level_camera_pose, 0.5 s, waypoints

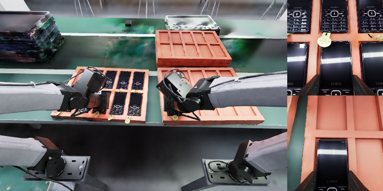R 131 482 348, 2 80 60, 100 -4 1, 55. L -186 504 373, 5 81 59, 100 0 -8, 55. Camera 544, 0 78 62, 100 0 0
R533620337502580560600496501055 L453626343505581559600500492055

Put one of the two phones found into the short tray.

R533621337502580560600496501014 L453627343504582558600500493013
